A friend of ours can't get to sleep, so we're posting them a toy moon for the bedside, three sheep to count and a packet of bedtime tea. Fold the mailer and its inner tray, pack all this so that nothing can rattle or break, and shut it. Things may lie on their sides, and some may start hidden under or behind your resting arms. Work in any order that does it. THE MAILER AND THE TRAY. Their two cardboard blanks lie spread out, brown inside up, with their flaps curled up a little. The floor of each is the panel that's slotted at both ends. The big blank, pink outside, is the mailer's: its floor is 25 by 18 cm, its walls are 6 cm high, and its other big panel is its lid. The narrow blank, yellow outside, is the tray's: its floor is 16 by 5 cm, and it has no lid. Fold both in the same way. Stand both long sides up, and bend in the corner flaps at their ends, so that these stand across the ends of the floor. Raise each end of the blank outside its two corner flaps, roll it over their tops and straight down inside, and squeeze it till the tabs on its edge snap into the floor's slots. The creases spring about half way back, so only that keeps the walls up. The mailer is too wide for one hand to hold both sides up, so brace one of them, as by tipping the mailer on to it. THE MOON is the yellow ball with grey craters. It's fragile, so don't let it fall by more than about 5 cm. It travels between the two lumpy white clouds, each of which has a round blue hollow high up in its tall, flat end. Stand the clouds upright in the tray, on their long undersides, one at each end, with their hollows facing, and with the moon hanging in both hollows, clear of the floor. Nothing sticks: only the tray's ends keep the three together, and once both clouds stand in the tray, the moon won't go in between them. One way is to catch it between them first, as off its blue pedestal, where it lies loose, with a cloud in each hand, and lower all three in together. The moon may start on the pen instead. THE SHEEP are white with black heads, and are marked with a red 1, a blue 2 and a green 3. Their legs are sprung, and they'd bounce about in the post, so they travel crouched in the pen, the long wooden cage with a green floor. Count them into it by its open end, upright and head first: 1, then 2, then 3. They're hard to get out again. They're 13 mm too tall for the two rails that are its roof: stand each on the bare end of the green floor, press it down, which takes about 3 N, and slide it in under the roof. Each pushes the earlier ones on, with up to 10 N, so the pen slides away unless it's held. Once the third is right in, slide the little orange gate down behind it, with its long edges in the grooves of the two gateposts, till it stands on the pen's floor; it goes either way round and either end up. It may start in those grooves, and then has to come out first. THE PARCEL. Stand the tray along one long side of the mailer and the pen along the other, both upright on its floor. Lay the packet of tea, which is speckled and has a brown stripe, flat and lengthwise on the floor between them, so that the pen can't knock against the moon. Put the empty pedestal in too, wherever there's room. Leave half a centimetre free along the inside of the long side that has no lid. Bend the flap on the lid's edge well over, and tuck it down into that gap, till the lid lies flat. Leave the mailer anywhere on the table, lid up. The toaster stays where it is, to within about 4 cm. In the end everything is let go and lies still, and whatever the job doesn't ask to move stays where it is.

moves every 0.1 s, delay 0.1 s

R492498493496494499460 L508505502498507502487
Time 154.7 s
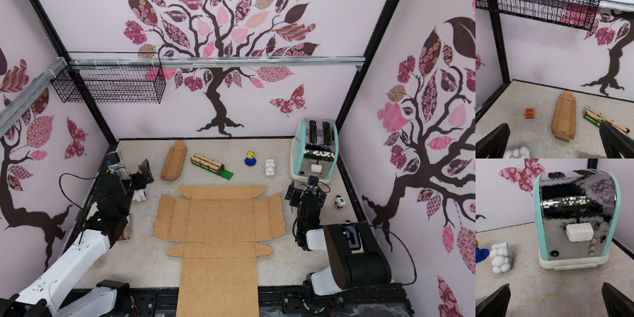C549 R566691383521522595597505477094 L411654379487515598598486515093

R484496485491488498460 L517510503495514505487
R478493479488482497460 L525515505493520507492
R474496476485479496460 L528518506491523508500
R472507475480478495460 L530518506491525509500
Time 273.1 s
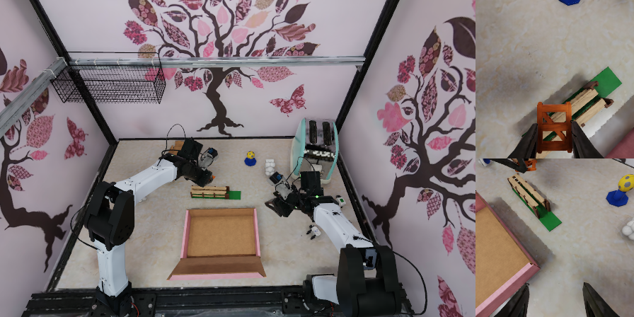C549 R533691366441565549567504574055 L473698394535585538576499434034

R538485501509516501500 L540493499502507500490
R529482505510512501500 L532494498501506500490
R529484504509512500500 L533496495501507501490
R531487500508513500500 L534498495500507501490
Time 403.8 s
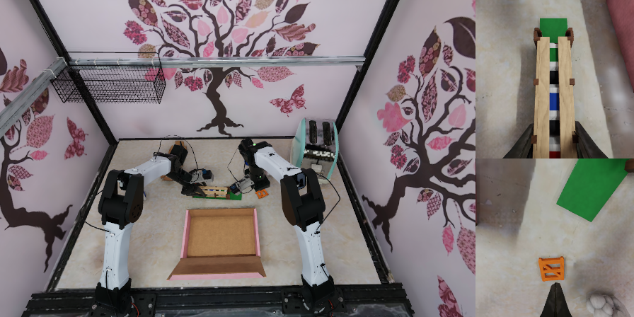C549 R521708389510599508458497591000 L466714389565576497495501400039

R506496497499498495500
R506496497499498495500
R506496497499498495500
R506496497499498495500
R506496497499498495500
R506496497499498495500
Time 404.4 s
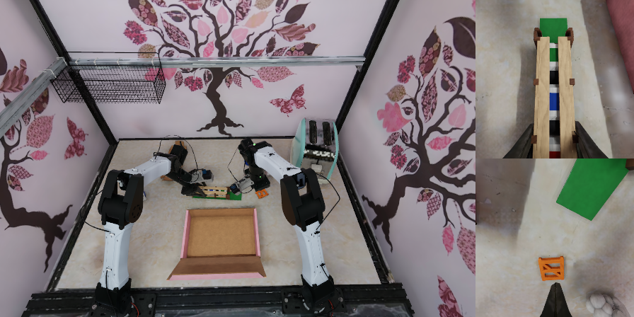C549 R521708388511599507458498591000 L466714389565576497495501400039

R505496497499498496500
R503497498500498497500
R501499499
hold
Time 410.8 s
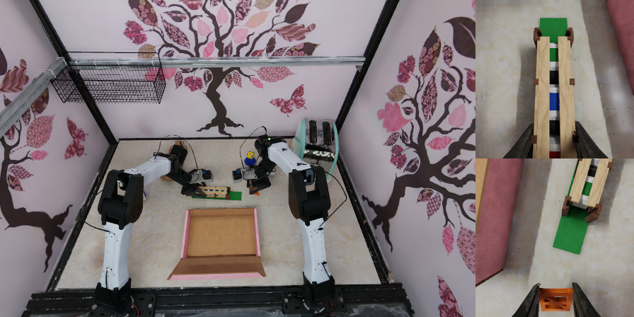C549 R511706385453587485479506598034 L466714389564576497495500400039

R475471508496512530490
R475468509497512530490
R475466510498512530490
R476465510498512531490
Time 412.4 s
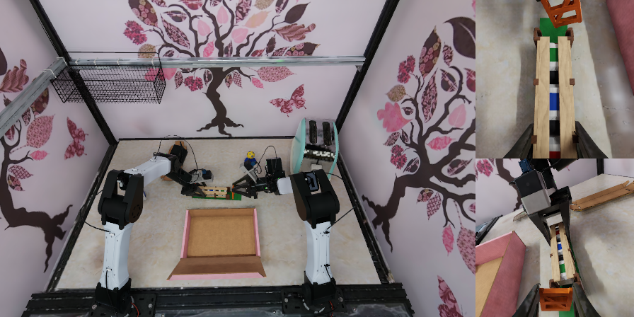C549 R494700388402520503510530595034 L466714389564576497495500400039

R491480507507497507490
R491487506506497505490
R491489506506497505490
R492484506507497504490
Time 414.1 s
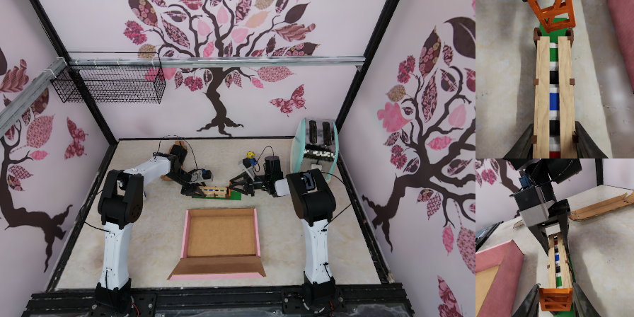C549 R491699390401517503508528596034 L466714389564576497495500400039

R497489501504498502490
R498490501503499502490
R499491502503499501490
R499492501
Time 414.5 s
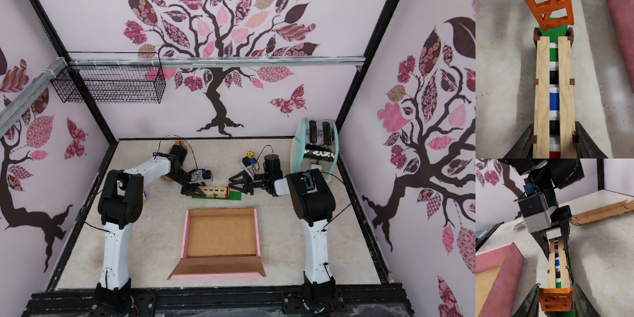C549 R491698390401516503507527596034 L466714389564576497495500400039

R499492501
R499492501
R499493501
R499493501
R499493501
R499493501
R499493500
R498486501503499502490
R497479502505498503490
R497480502505498503490
R497481502505499502490
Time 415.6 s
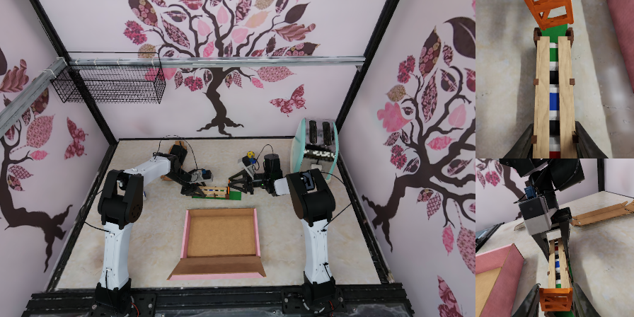C549 R491697390401515502506526596034 L466714389564576497495500400039

R499487501504499502490
R500491500503500501490
R500494500502500501490
R501497500501500500490
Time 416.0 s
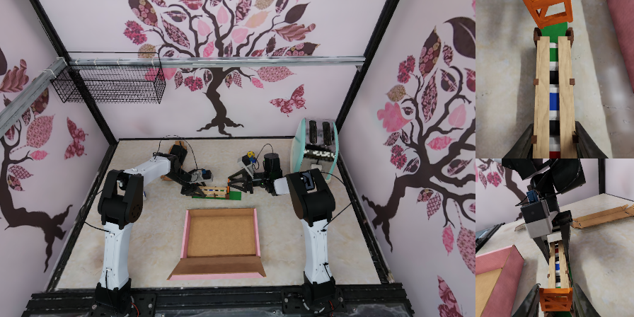C549 R491697390401515502506526597034 L466714389564576497495500400039

R501499499
hold
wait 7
R501498500
R501497500
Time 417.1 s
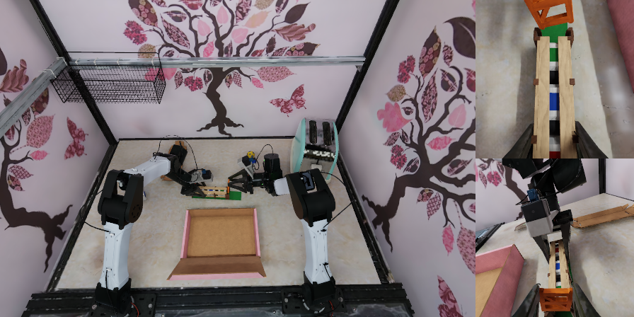C549 R491697390401515502505526596034 L466714389564577497495500400039

R500497500
R500497500
R500497500
R501497501
R500497500
R500497500
R500497500
R501497501
R501497501
R500497500
R500497500
R500497500
R500497501
R500497500
R500497500
R500499501499500500490
R499501501
R498503500
R498504501499499499490
R497506501
R497508501
R496506502
R496505502
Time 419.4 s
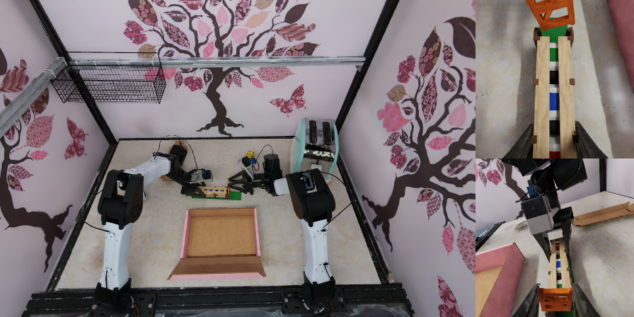C549 R491698390401516501505526596034 L466714389564577497495500400039

R497504502
R497503503
R498503503
R498503503
R497503503
R497503503
R498503503
R497503503
R497503503
R497503503
R498503503
R497503503
R498502503
R498501502
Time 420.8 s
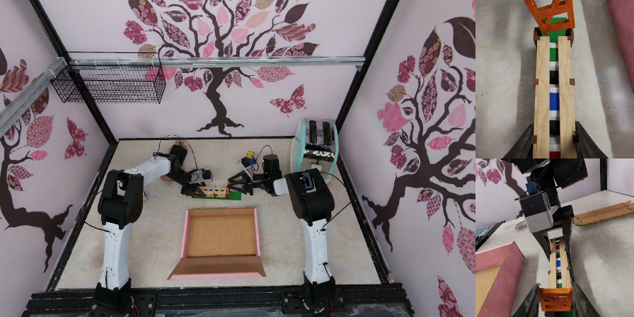C549 R490699390401516501505526596034 L466714389564577497495500400039

R498501503
R498501502
R498501502
R498501502
R498501502
R498501502
R499501502
R499501502
hold
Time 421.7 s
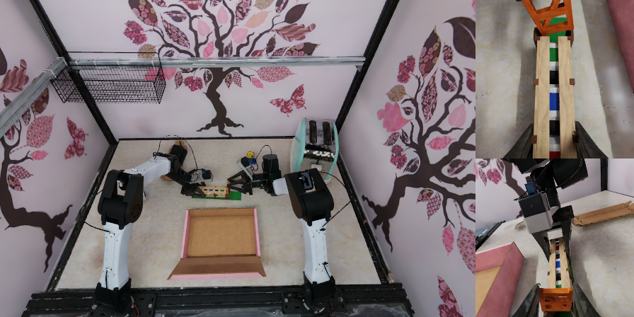C549 R490699390401516500505526596034 L466714389564577497495500400039

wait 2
R500501502
R500502503
R500502504501500500490
R500502505502501500490
R500503503505501499490
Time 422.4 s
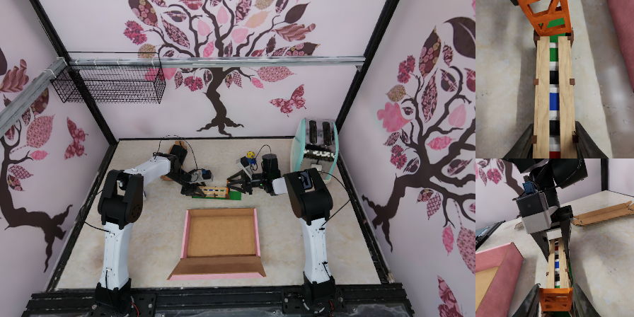C549 R489699391401515500504526596034 L466714389564577497495500400039

R501504500507501499490
R501504499510501499490
R501505498511501499490
R501507497512502499490
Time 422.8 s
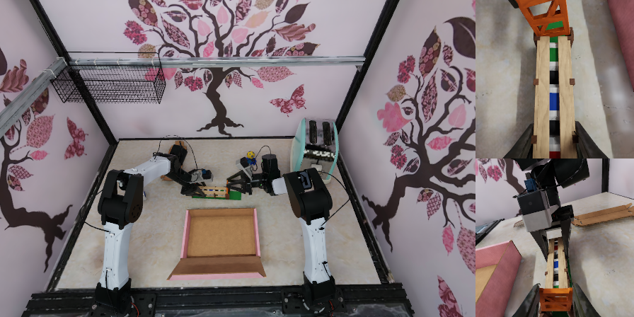C549 R489700390401515500503521598034 L466714389564577497495500400039

R501508497513502499490
R501509497513502499490
R501508496514502499490
R501510496512502498490
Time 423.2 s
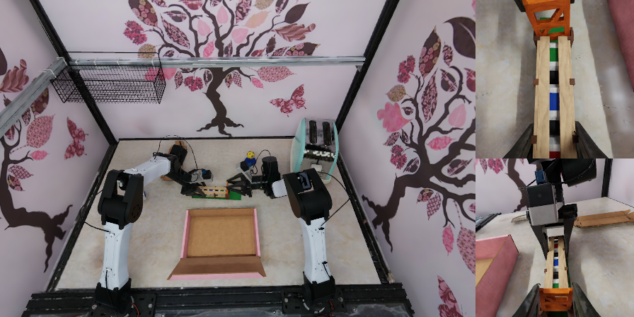C549 R489701389401515502503510599034 L466714389564577497495500400039

R501512496510502498490
R502512497506502498490
R502513497503502498490
R502513498501502498490
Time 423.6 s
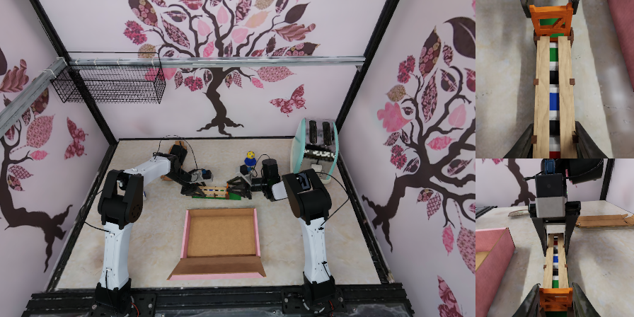C549 R489704388401516503504503600034 L466714389564577497495500400039

R502510498
R502508498
R502506498
R502506498
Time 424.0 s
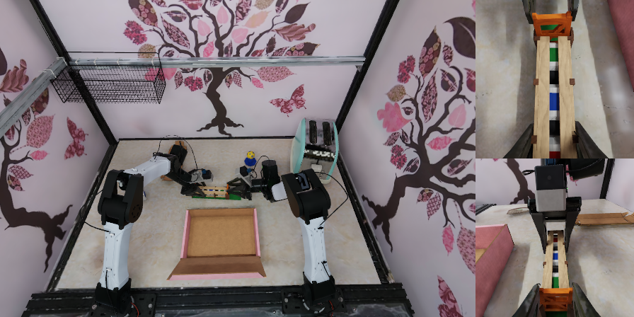C549 R489705388401517504504502600034 L466714389564577497495500400039

R502506498
R502506498
R502506498
R502505498
R502504499
R502503499
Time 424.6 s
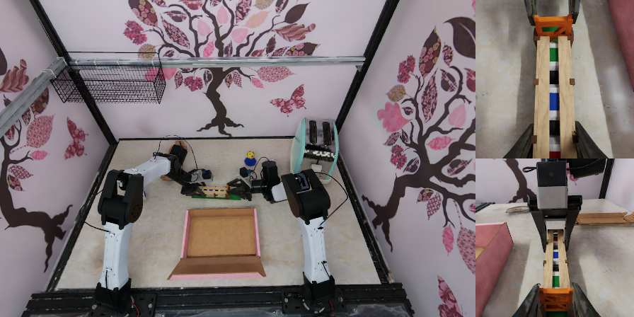C549 R489705388402517504505501600034 L466714389564577497495500400039

R502503499
R502503499
R502503499
R502503499
R502503499
R501502499
R501502499
R501502499
R502502499
R501502499
R501502499
R501502499
R501502499
R501502499
R501502499
R501501499499500500533
R500500500500500500533
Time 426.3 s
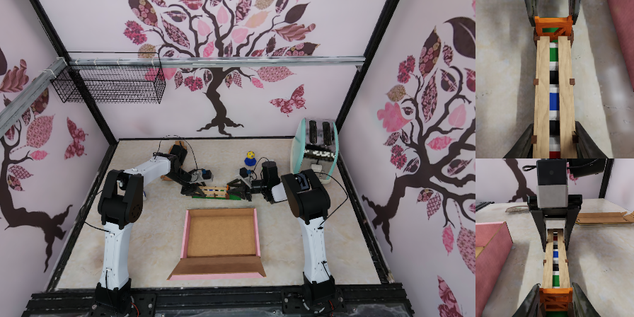C549 R489706388402517505505501600050 L466714389564577497495500400039

R510489499500500500525
R520477500501500500506
R523472499
R530460498502501498500
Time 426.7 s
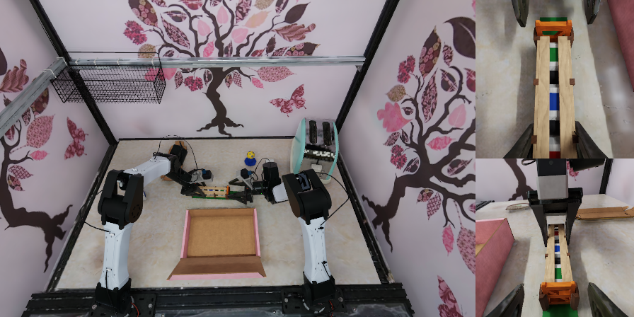C549 R494705388402520507507503600066 L466714389564577497495500400039

R532455495502502495500
R525463493501501496500
R527470492500504491500
R531476492498507486500
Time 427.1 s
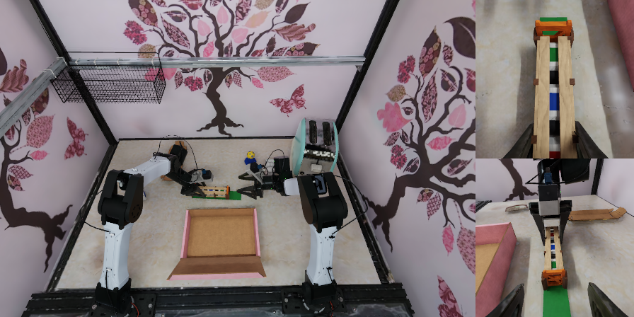C549 R503697387404527510512503599066 L466714389564577497495500400039

R535477492497510482500
R536474494498512480500
R531478494498512480500 L501485500
R526484493497511481500 L502470500501500499490
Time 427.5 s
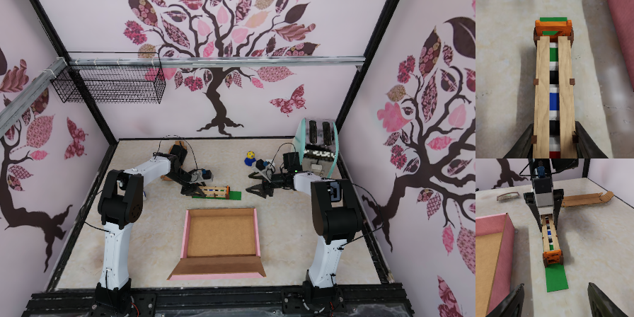C549 R513692385413545520523502597066 L465714389563577497495500400039

R521487494497510484500 L502462500
R520486495497510487500 L504450500502500496490
R520483496498511489500 L507438501503501493490
R520481496498512490500 L509429501504501491490
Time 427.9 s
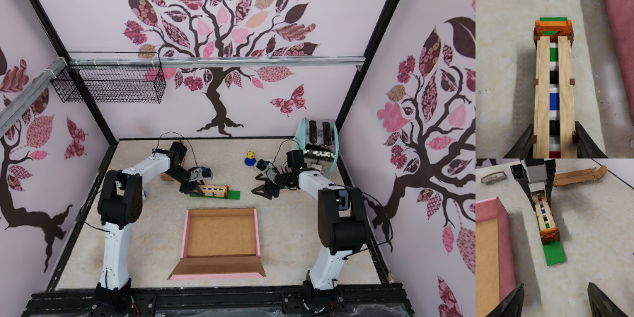C549 R518692383422558525532502595066 L465706390561579497496499400039

R515481497499510493500 L510440500504501491490
R514483495497512494500 L510442494503501491490
R516486493495514493500 L511442490501501490490
R516486491494514493500 L511440491501502490490
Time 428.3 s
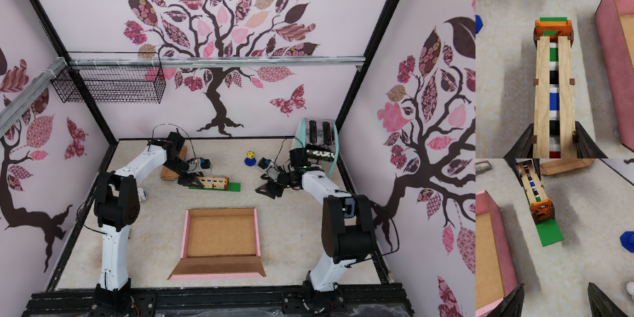C549 R522690382429564530540502591065 L465697390561579498496501400039

R517485489493515493500 L513444479500501490490
R517486487493517493500 L515451464497500490490
R515488488493515493500 L515461458495500490490
R513488488494515494500 L518470454493499490490
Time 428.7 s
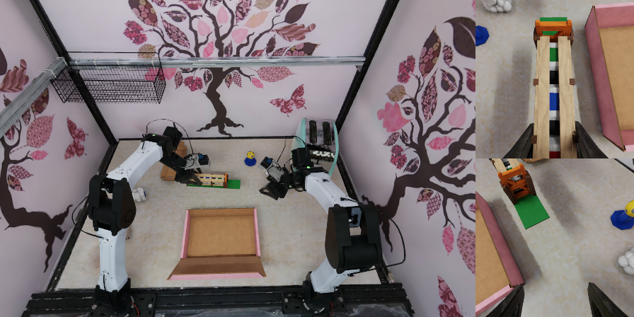C549 R527688379440572535553503585065 L465687383562579498496500400039

R512489488494515494500 L519478455493499490490
R511489487494515493500 L519482453492498491490
R508489489496512495500 L518480469496498490490
R508489490496512495500 L518478470497498489490
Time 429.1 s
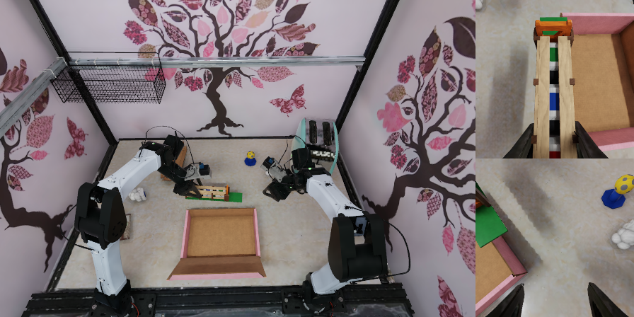C549 R530687377450578537564504577065 L467687368561579490497490401039

R509490490495513495500 L518479467497497489490
R509488489495514494500 L518481458495497490490
R507486492498511496500 L519479469496499490490
R508484493498512496500 L519478470496498489490
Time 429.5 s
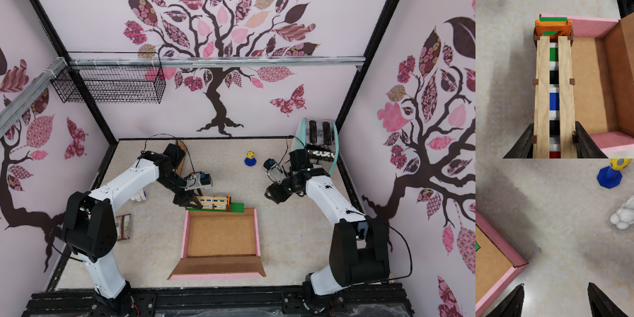C549 R533689373459584536572505570065 L469686357560579488498486401039

R509482494498513495500 L517481468495497489490
R509481493498514494500 L517484456493497490490
R506480496500511496500 L517481467495499490490
R507480496500512496500 L519481468495498489490
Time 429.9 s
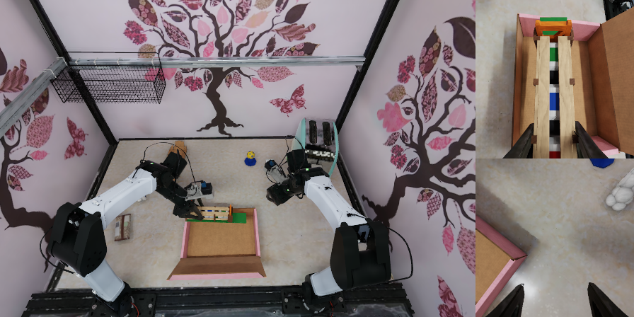C549 R535689371470589534579503561065 L471686345561578485500481402039

R508481495500512496500 L518484467493497490490
R507481496500512496500 L516487462492497490490
R505481497502509497500 L516491467494498491490
R503481500503506499500 L514496476496498491490
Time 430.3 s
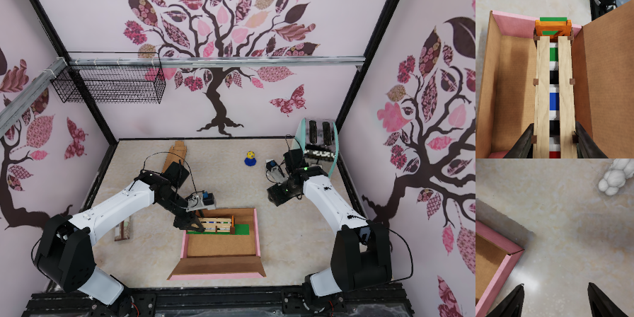C549 R537689369477592533584502554065 L472687335561578482502476403039

R502481501504504500500 L512500482497498492490
R500480502505502501500 L511497489498499492490
R499480503505502502500 L511495494499499492490
R499480503506501502500 L511495497500499492490
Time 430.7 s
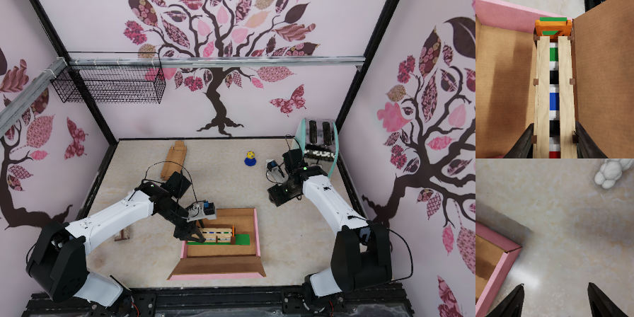C549 R538689369479592532585501553066 L473691331560577481504473404039

R499480504506501502500 L510497496500499492490
R499480504506501502500 L509497496500500492490
R498480504506501502500 L509495497501500492490
R498480504506501502500 L509495498502500492490
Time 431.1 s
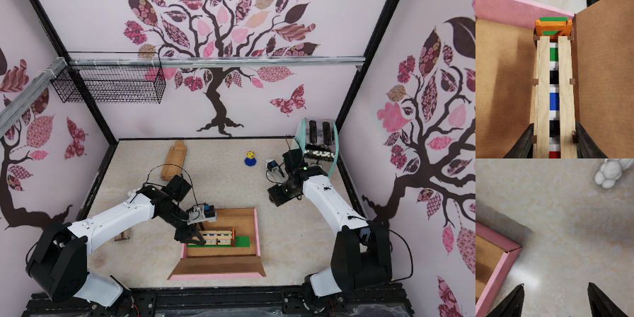C549 R538689369479592532585501553066 L472694330560578480505472404039

R499480504506501502500 L509495498501500493490
R499480504506501502500 L509494498501500493490
R498480504506501502500 L509491499501500493490
R498480504506501502500 L509491499501500493490
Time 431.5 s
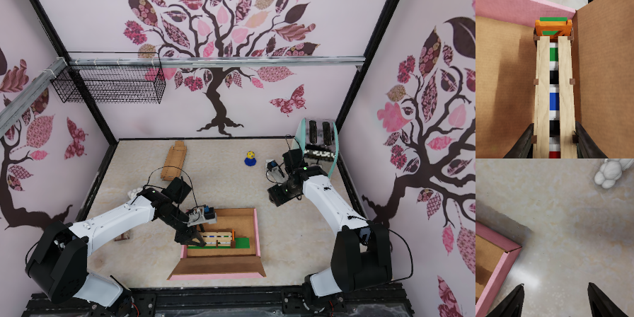C549 R538689369479592532585501553066 L472696329560578481505472404039

R499480504506501502500 L509490499501501493490
R499480504506501502500 L509489499501501493490
R498480504506501502500 L509489499501501493490
R498480504506501502500 L509489499501500493490
R499480504506501502500 L509489499501500493490
R499480504506501502500 L509489499501501493490
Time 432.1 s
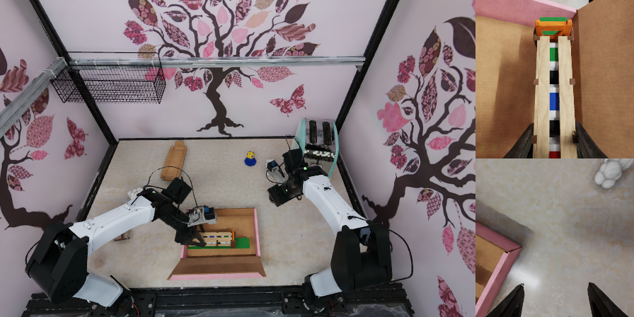C549 R538689369479592532585501553066 L472696329560578481506472404039

R498480504506501502500 L508489499501501493490
R498480504506501502500 L508489498501501493490
R499480504506501502500 L508489499500501493490
R499480504506501502500 L508489498500501493490
R499480504506501502500 L508489498501501493490
R498480504506501502500 L508489498501501493490
R498480504506501502500 L508489499500501493490
R499483503505501502500 L508489499501501493490
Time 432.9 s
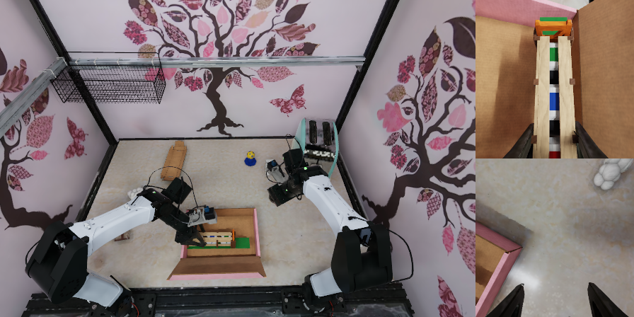C549 R537687369479592534585500553066 L473696329560578481506472404039

R499487502503501501500 L508489498500501493490
R499489502503501501500 L508489499500501493490
R499488502503501501500 L508489498501501493490
R499489502503501501500 L508489498501501493490
R499489502503501501500 L508489498500501493490
R499489502503501501500 L508489498500501493490
R499489502503501501500 L508489498500501493490
R499489502503501501500 L508489499501501493490
R499490502503501501500 L508489499501501493490
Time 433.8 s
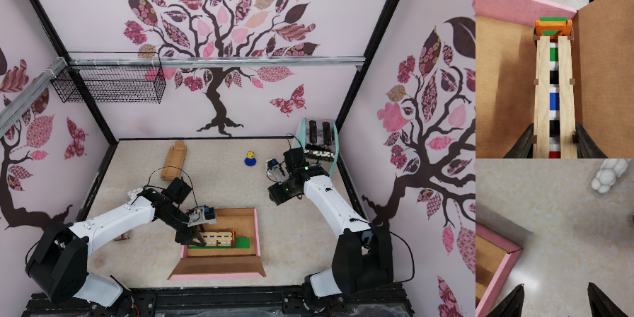C549 R537686369478591535585500552066 L473696329560578481506472404039

R499492501 L508489498500501493490
R499496500 L508490498500501493490
L508490498500501494490
L508490498500501494490
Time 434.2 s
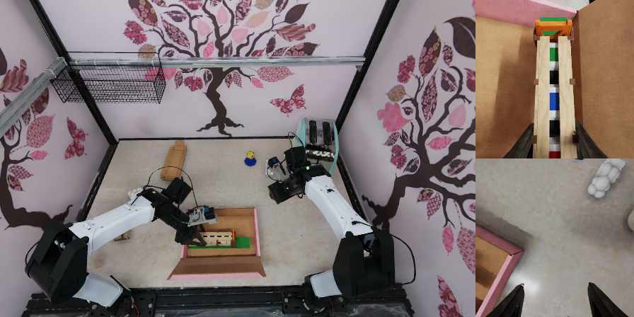C549 R537684369478590537586500552066 L473696329560577481505473404039

L508490498500501494490
L511495496500501494490
L513501494500501494490
L515507493500500494490
L514510494499500495490
L514511497500499495490
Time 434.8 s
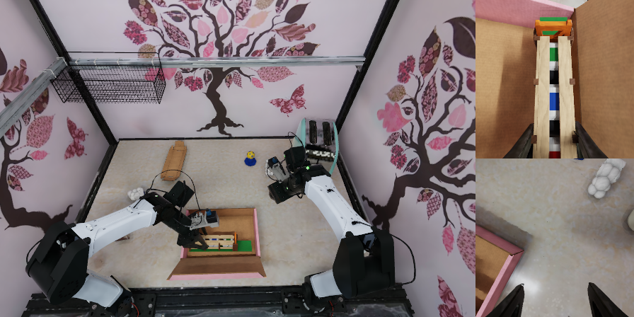C549 R537684369478590537586500552066 L475699327561577480504472404039

L513512499500499495490
L510517499500499495490
L508520500499499496490
L507514501499500496490
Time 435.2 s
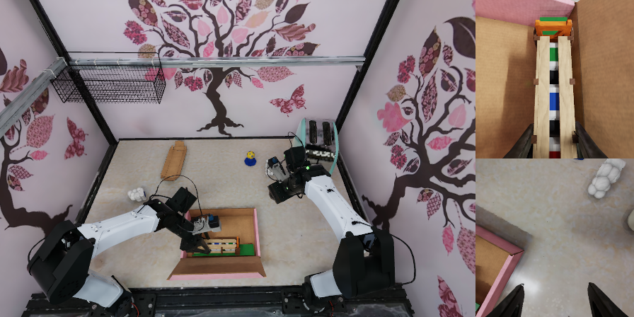C549 R537684369478590537586500552066 L476705326562576481504473404039

L508511502500500496490
L508509501500500496490
L506511500500500496490
L505511499499500497490
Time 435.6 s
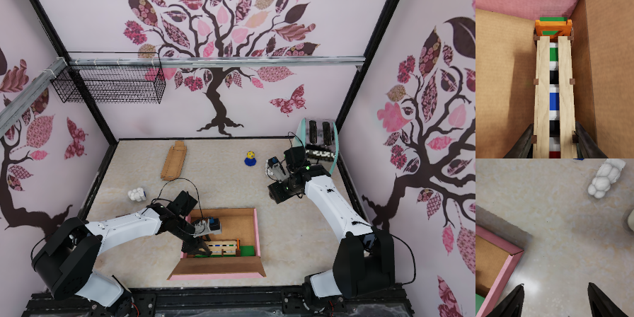C549 R537684369478590537586500552066 L477709326562576482504473404039

L504510499499500497490
L504507500499500497490
L503507499499500497490
L503508499499500497490
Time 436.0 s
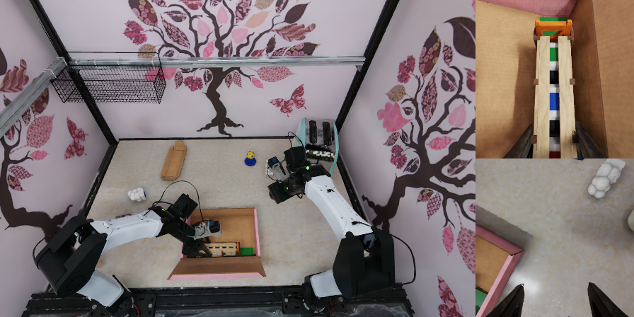C549 R537684369478590537586500552066 L476711326563576482504474404039

L503508499499500497490
L503506499
L502505499
L501504498
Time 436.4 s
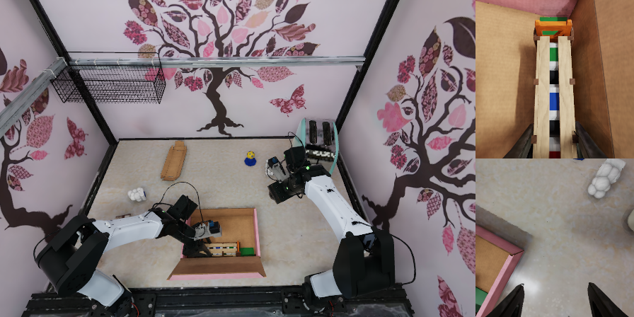C549 R537684369478590537586500552066 L477712326564575483504475403039

L501504498
L501504498
L501504498
L501504498
L501504498
L501504498
L500503497
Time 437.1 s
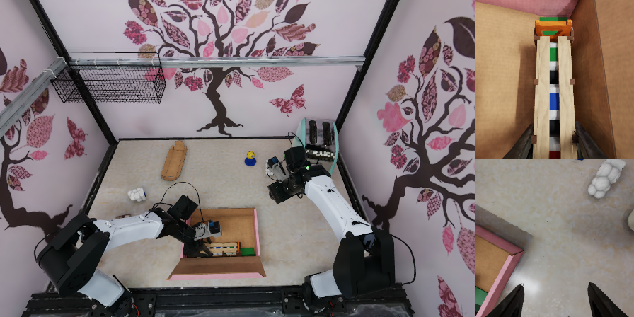C549 R537684369478590537586500552066 L477712326565574482503475403039

L499503497
L499502497
L498502497
L498502497
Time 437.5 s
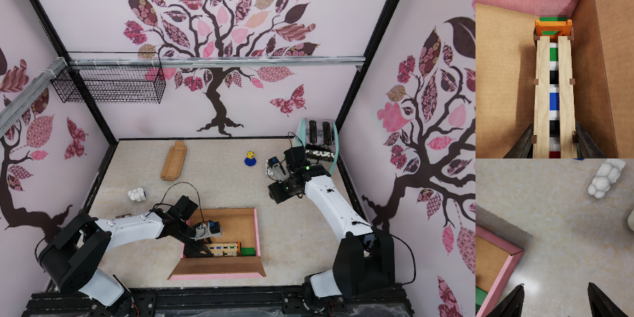C549 R537684369478590537586500552066 L478712326565574482503474403039

L498502497
L498502497
L498502497
L499502497
L499502497
L498502497
L498502498
L498502498
L499501497
L499501497
L499502497
R500501500498507500500 L499500499499500501514
R501501500496515501500 L500499500500500500512
R501501500494521501500 L500490503500500500510
R503503500493525501500 L500482505
